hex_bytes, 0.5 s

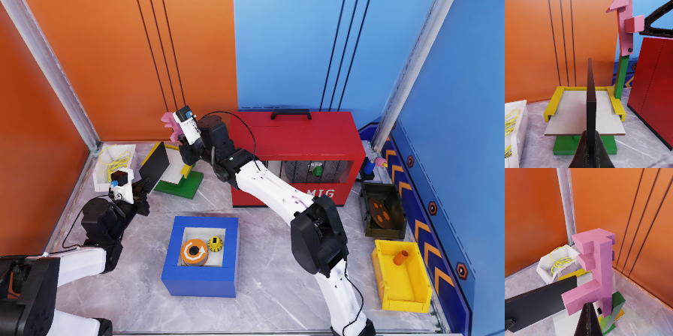R -198 582 607, -70 28 65, 68 -1 74, 0. L -306 677 525, 29 5 96, 96 -1 -29, 6. Camera 873, 0 76 65, 100 0 0

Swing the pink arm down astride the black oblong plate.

8017FF80F7F980A800FFF7D47FE96F7FA803804FFF
